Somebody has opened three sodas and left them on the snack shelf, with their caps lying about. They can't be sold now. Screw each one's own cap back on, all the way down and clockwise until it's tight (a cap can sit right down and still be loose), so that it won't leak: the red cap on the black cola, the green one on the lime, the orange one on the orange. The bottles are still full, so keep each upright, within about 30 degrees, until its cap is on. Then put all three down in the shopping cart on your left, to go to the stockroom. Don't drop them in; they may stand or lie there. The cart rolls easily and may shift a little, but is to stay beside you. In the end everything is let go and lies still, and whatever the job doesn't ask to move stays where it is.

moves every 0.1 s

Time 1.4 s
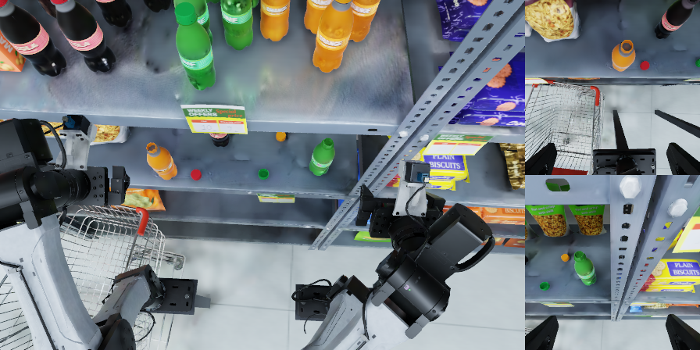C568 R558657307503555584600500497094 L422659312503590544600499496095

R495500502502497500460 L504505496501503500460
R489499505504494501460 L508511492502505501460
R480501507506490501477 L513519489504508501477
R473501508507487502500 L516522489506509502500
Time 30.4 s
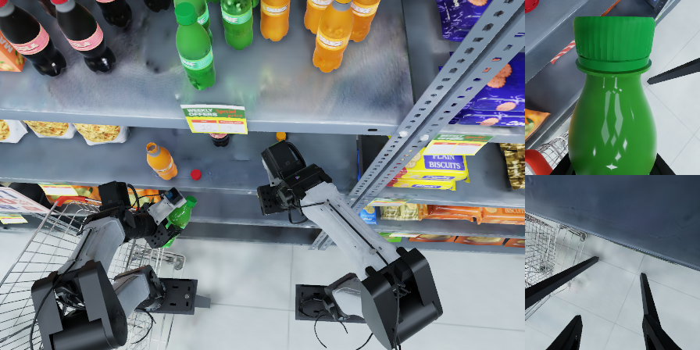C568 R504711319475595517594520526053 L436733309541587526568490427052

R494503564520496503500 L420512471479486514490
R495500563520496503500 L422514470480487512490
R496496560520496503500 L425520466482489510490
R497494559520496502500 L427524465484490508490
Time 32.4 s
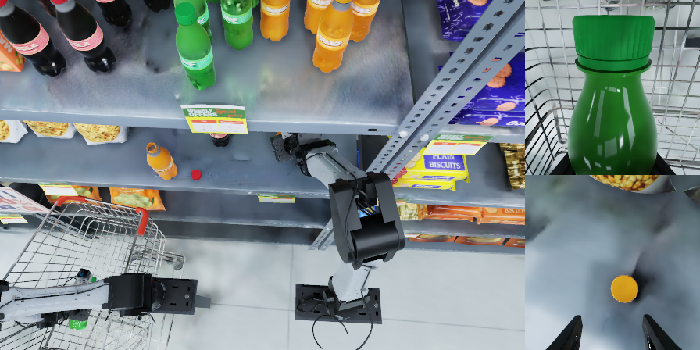C568 R511722367471579555591504541053 L350813258490599508598511482052

R500497525512497500500 L527538498501501491490
R502503519509498500500 L529535502501501490490
R502501515508499500500 L529524502501501489490
R501499512506499500500 L530515502501501489490
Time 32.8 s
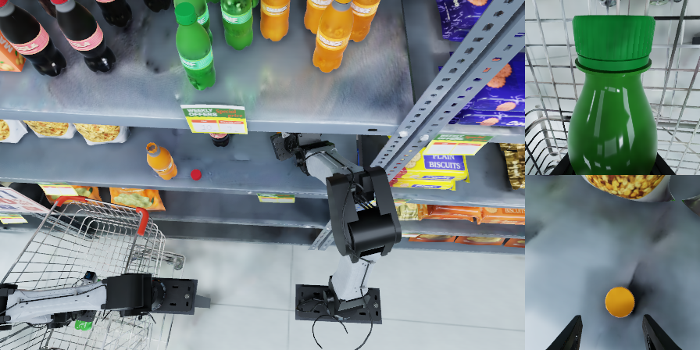C568 R512724370471576557590502543053 L350821257489599508598512482052

R501496511506499500500 L530507503501501488490
R501495511506499500500 L530506502501501489490
R501495511506499500500 L530506502501501488490
R501495510505499500500 L531506503501501488490
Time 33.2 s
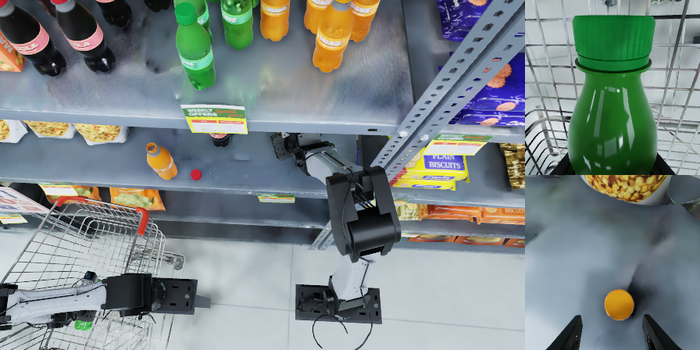C568 R511723371471575559590501543053 L350822257489599508597512481052

R501496508504500500500 L529506502501501489490
R501497506 L528505502501500489490
R500498504 L523503502501500491490
R500498503 L516501501501500494490
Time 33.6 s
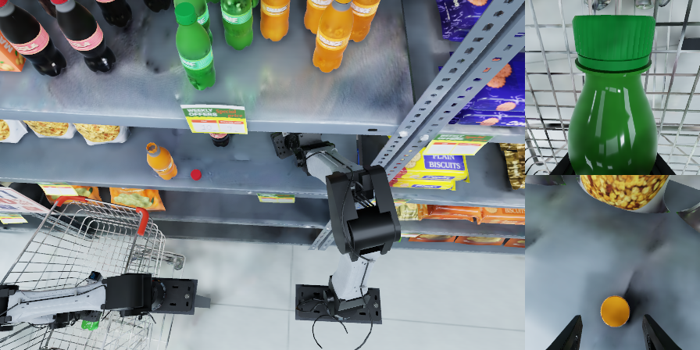C568 R512723372470574561590500543053 L355823258496600508598506481052

R501499501 L509500501500500496490
L505500500
L502500500
hold
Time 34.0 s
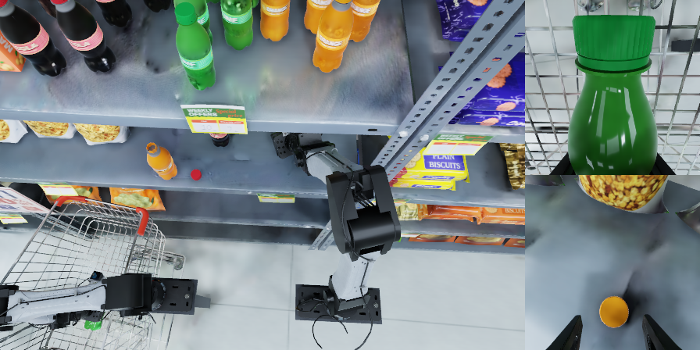C568 R512723373471574561590500543053 L357823257499600508598502481052

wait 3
R499501503501500501500 L498504500
R498502507 L498509500
R497505509502500501500 L499514500
R497507510 L501516501
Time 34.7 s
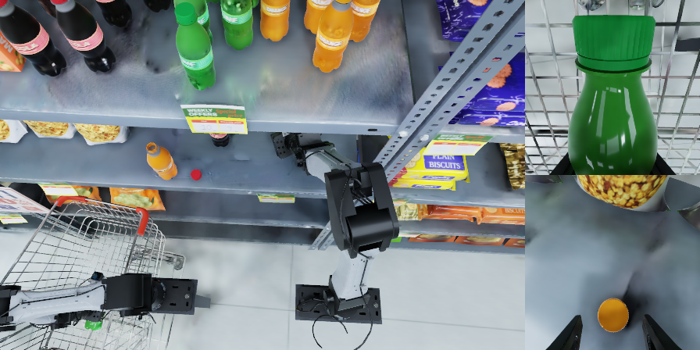C568 R512725373471574561590500543053 L357826257499600508598503481052

R497506508503500501500 L501514501
R497505507503500501500 L500512501
R498504505503500501500 L498509500
R499506502 L497508500
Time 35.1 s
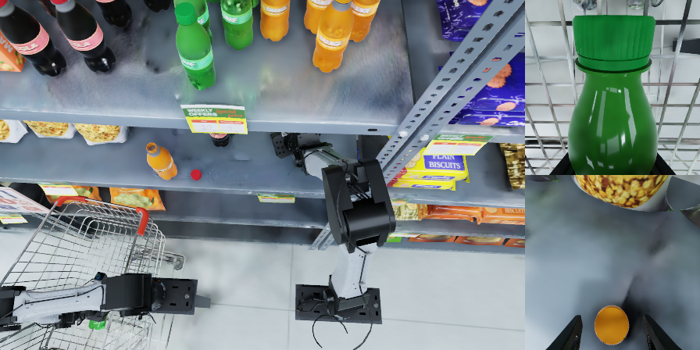C568 R511727375470572562590500543053 L357830257500600508598502481052

R499505501 L497506500
R499505499 L498506500
R500505498 L498504500
R500505497 L499503501
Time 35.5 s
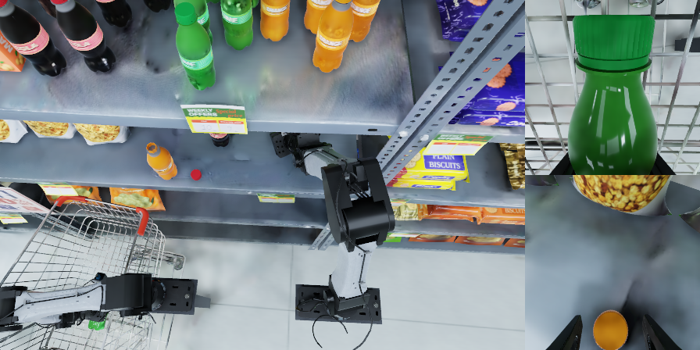C568 R511727376470571563590499543053 L357831257499600508598502481052

R500505497 L501503501
R500505496 L501503502
R500505496 L501503502
R500505497 L501503502
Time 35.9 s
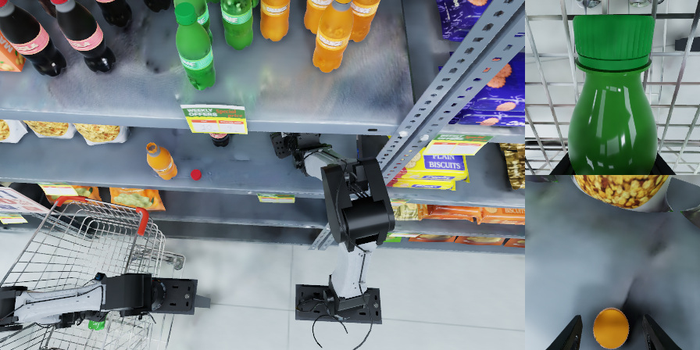C568 R511728375470572563590500543053 L357831257499600508598502481052

R500502499 L501503502
L501503502
L501502502
L501502502
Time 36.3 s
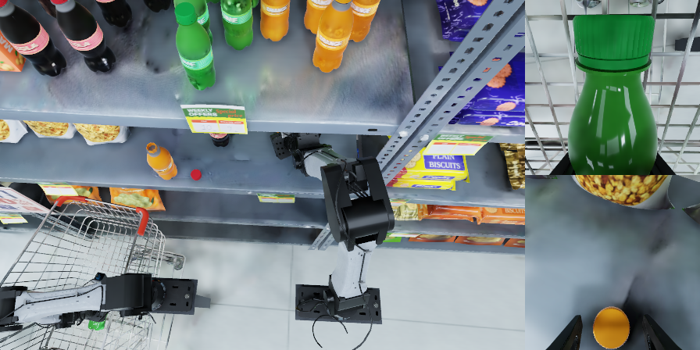C568 R511728375470572563590500543053 L357831257499600508598502481052

R499499500500500500463 L501502501501500501517
R499499500499500500463 L501502501501500501517
R500499500500500500479 L501502502501500501513
R500500500500500500489 L498499501
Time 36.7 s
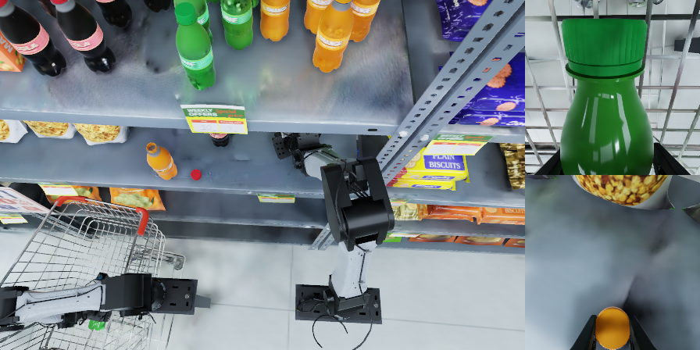C568 R511728375470572563590500543028 L358832257499600508598502481068

R500499500500500500489 L497498501
R500499500500500500489 L498498501
R500496498499499500490 L500489500501500499500
R500492496 L502479500501501498500
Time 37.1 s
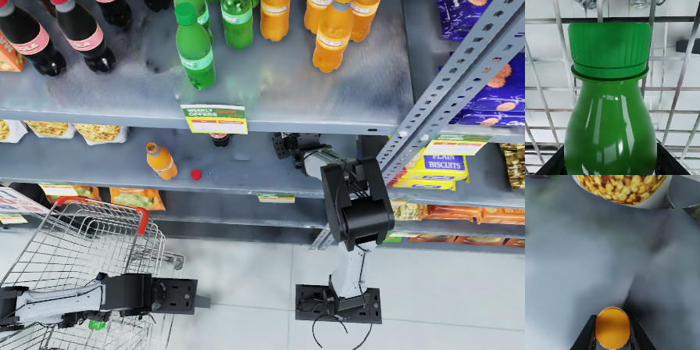C568 R511728375470572562590500543028 L358832258499600509598503481068

R499486493499497500490 L502467500503501497500
R499480490499496501490 L498456499504501498500
R500473483500495501490 L497447505507502497500
R501468477501494502490 L501442511509503495500
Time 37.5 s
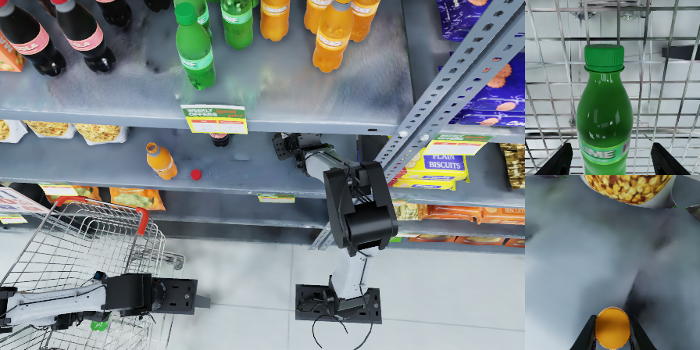C568 R511726373469573560589501545028 L361822258503599512598499481068

R504468467500493501490 L507436522512505493500
R505471461499492501490 L514431531515506491500
R506473455499490501490 L521427541518508489518
R507476450499490502490 L525425548519509488518
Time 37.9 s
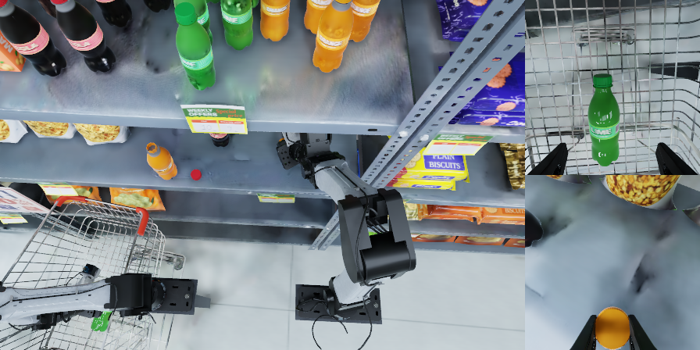C568 R513716360464572559586502551028 L365800266511596525597495476081

R507478448498489502490 L531425553521509487510
R507480446498489502490 L533424554521509487500
R506481447498488502490 L535424554522508487500
R507484445498488502490 L537424554522508486500
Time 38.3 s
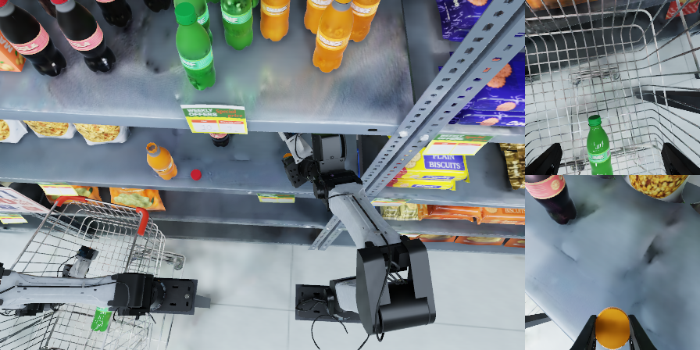C568 R515709345457572555581503559028 L373779282524588541593491465086

R507485444498487503490 L538424554522508486500
R506486443497487503490 L539423554522507486500
R505486444497486504490 L540423553522507486500
R504487444497486504490 L541422552523507486500
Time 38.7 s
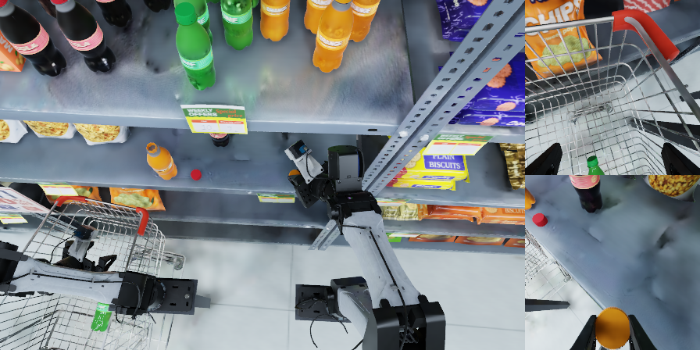C568 R518703333451570552576504565028 L382761295535578552589489456086

R505487443496485505490 L541422551523506485500
R504487442496485505490 L542422551523506485500
R502484443497484506490 L543423550523506485500
R500482443498484506490 L543423549523506486500
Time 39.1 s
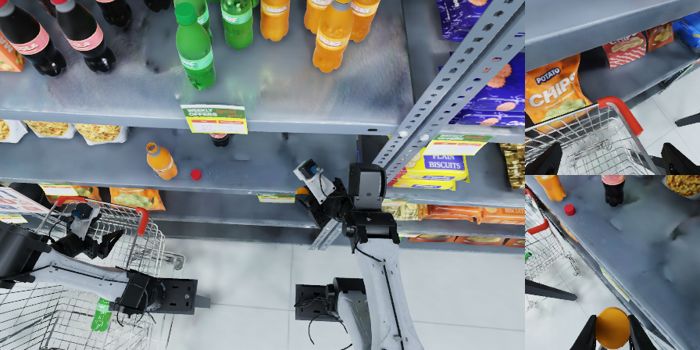C568 R521698319444568548569506572028 L393740311548561563583491445086

R498479445499485507490 L541427546523506486500
R497475448501486508490 L539430543522506486500
R494473452502487508490 L536437539520506487500
R492474454503487508490 L533442536518506488500
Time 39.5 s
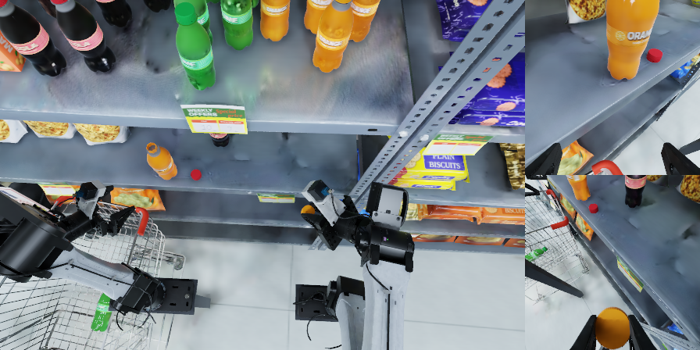C568 R524692306438565545563506578028 L406723324560542568576496435086

R489475457503488508490 L528451533517506490500
R488477459503490508490 L525459530515506491500
R489478466503493507490 L522471525512506492500
R490478473504495507490 L520479521509506493500
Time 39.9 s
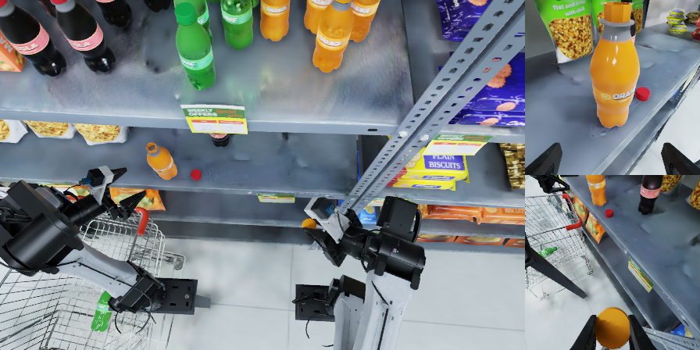C568 R523686296433561544557504582028 L417713333571527565568498427086

R491483481503496506490 L511484514507503496500
R491487486502496505490 L503488509505501498500
R490490489501497505490 L499490506503499498500
R492490492501498504490 L498491504
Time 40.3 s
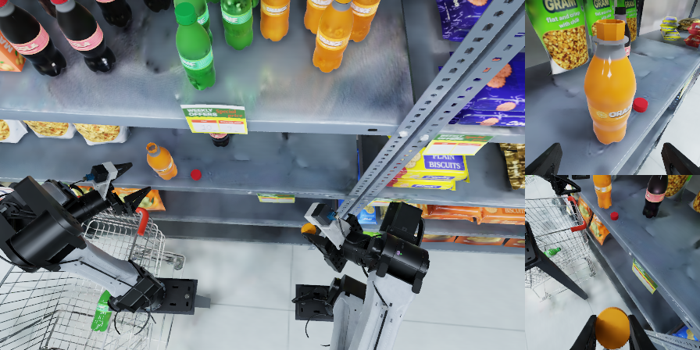C568 R523685294432559543556504583028 L420711335573523564566498425086

R493490493501498504490 L498492504
R493490493500499504490 L498492503
R494492494500499504490 L499493503
R496495496 L499494502
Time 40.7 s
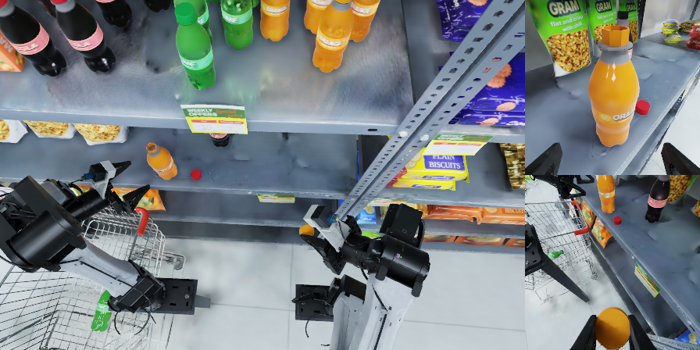C568 R521683293430557543555504584028 L419710336573521565567499425086

R498498498 L500496501
L500497500
L500498500
hold
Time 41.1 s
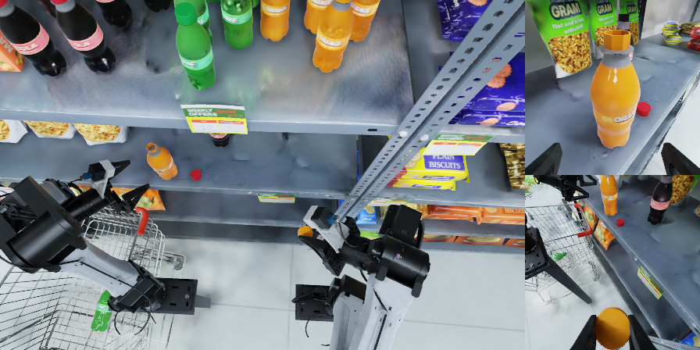C568 R520683292429556542554506584028 L419710336573521565567499426086

hold
hold
hold
L498501511503499501500
L495501523506497501500
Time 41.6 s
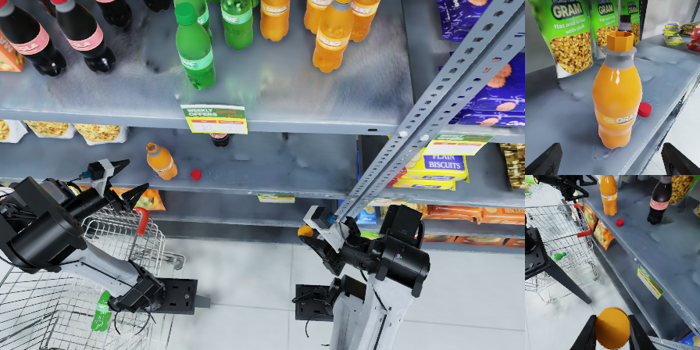C568 R521683292429556542554506584028 L419709336573521566567498426086

L500498529510497501500
L506495530512498501500
L513493526512499500500
L518492522512500499500
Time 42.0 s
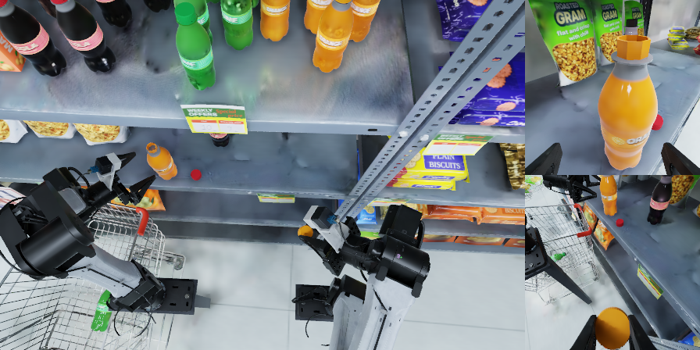C568 R521683292429556542554506584028 L422710343572516568569501427086

L524497518509501497500
L529501514507501495500
L528507512505502494500
L527511509502501494500
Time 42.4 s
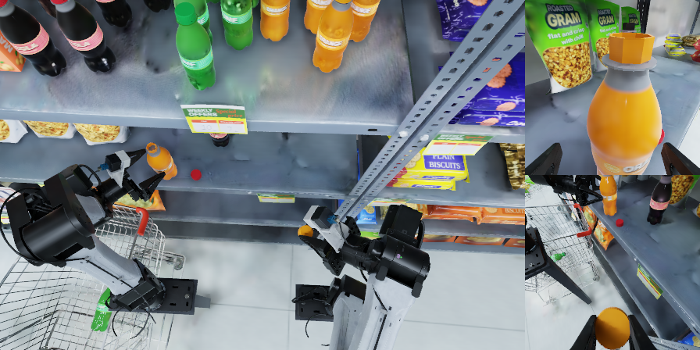C568 R521683292429556542554506584028 L428713345574511566567497425086

L519506507503500496500
L510499506505498500500
L500494507506496503460
L495493507506495505460
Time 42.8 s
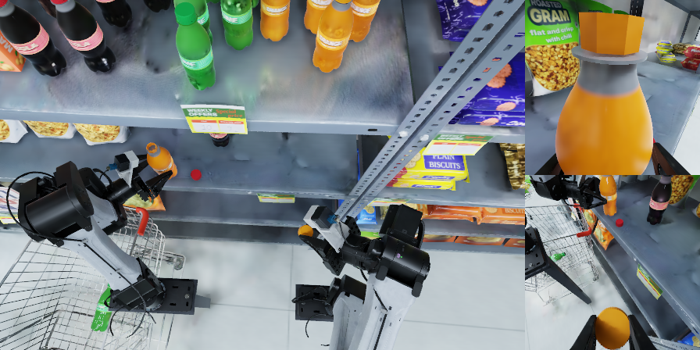C568 R521683292429556542554506584028 L433714346577507564564493423061

L495498505504495504472
L496498504504496504487
L497498503505496504487
L497498503505497504487
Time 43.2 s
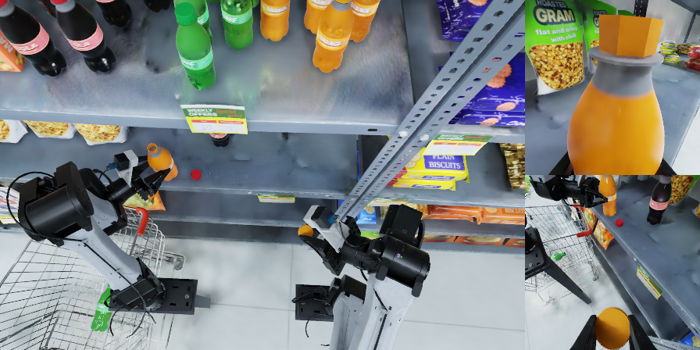C568 R521683292429556542554506584028 L433714346575508565566493425054

R500500500500499499490 L500489501505500502490
R499500500 L503481499504503500490
R498500500501498499490 L513474493505506500490
R498500500501497499490 L522467489507509501490
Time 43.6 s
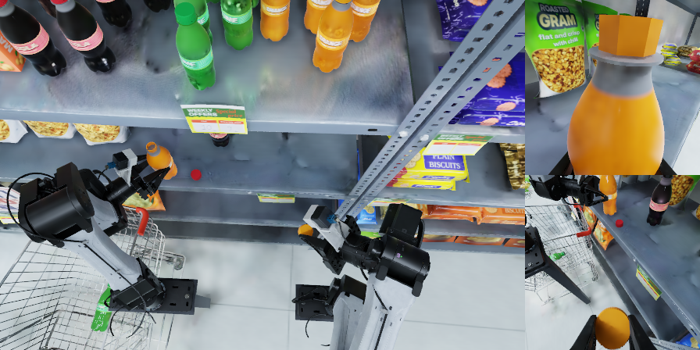C568 R521682292429556542554505584028 L433712346575507566566493426053

R497500499500497500490 L538467483508513503490
R497500499500496500490 L548471481508515503490
R496500499500496500490 L559482479506517503490
R495499499500495499490 L565493480503517502490
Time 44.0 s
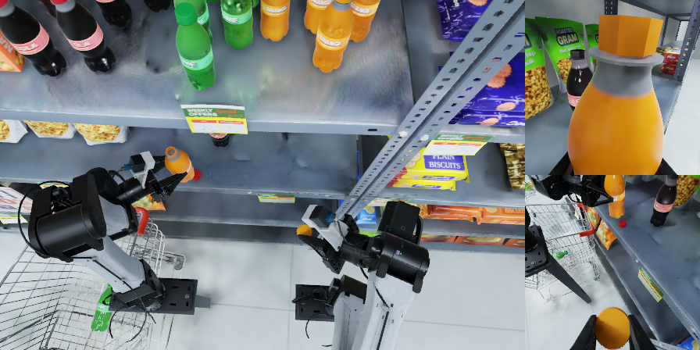C568 R520682292427556539550505586028 L450704339585505552552498415053

R495498498500495499490 L567502482502515503490
R496498499500496499490 L566505484502514504490
R496498499499497500490 L563504482502512505490
R496498498499496500490 L561504481502511506490
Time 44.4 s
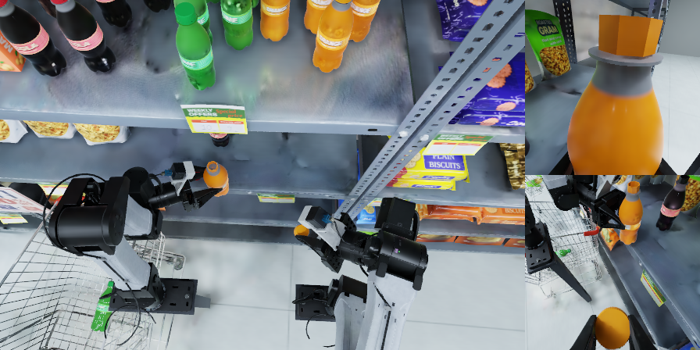C568 R518681292425556536545503589028 L474707330594509533533495406053

R496497497499496499490 L558506474503509507490
R496496497499496499490 L556506469503509508490
R495496497499495499490 L550508462503509508490
R495497497499495499490 L547509460504509508490
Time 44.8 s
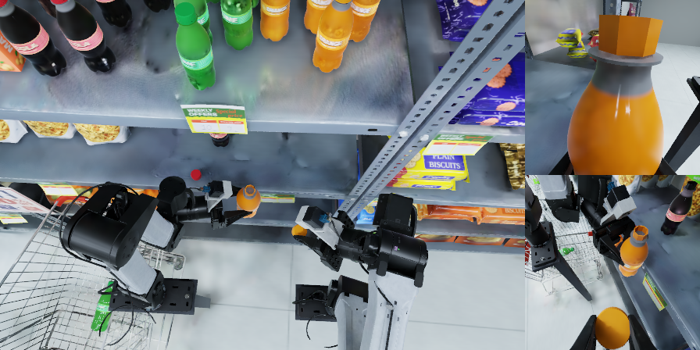C568 R517680292424556533541502591028 L493711315597517516517494402053

R496500498498495499490 L540510459504509508490
R497502499499496499490 L536510460504509507490
R497507500499496499490 L528506466505507505490
R497511500500496499490 L524503470506507504490
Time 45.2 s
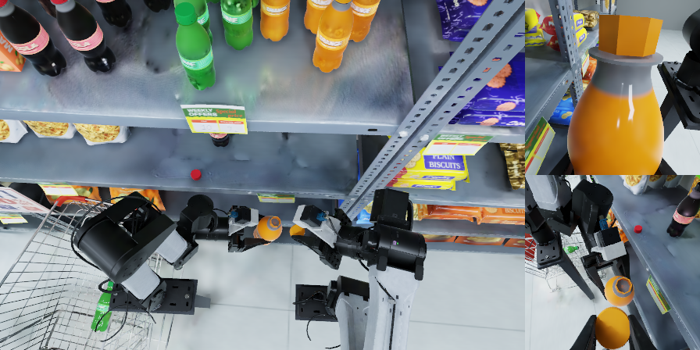C568 R516680292423557529537502593028 L504717299597526502503493400053

R496517498498496499490 L519500476506506502490
R496523495496497500490 L517498479506506501490
R497519495495498500490 L511494489506503499490
R498513496497499500490 L507492497506501498490
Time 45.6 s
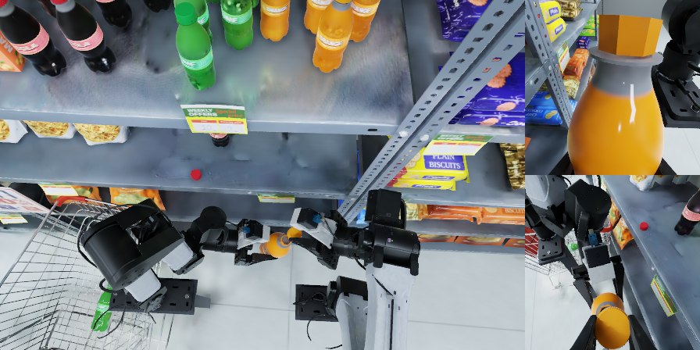C568 R515684291422557526533503594028 L508719291595531495496494400053

R499507497 L504490503506500497490
R499506497 L503489504506500496490
R499506497 L503488504506500496490
R499506497 L503487504506501495490
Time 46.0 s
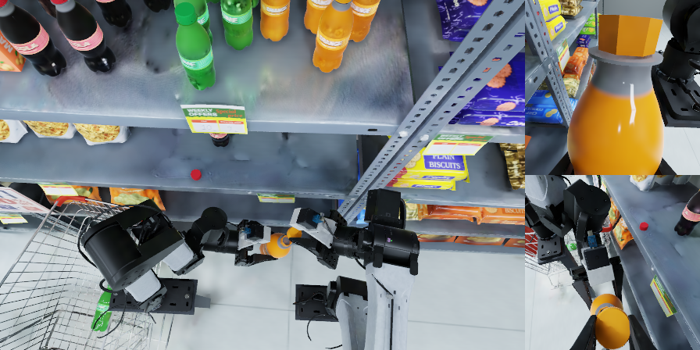C568 R515684291422557526533503594028 L508720291595531495497494400053

R499505497 L503488503506501495490
R500504498 L503490502505501496490
R500502499 L503491502504501497490
L502494501502500498490
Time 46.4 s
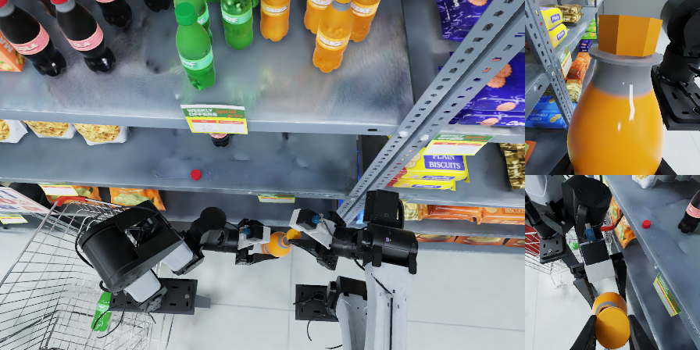C568 R515686291422557524533505594028 L509717291596529496497498400053

L502496501
hold
hold
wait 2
R498500502500501500490
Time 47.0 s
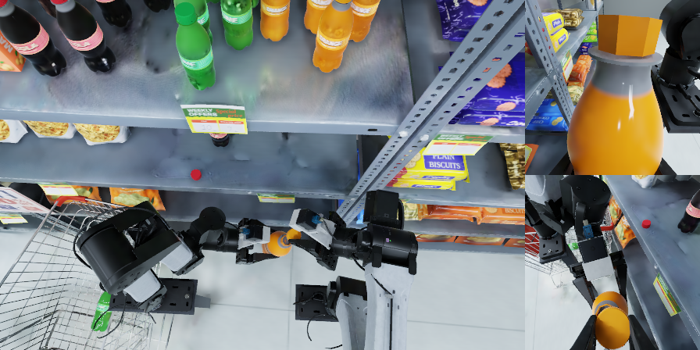C568 R515686291422557524533505594028 L509716291596528496497499400053

R497501504500503500490
R495502503501502500490
R495503503
R496506503
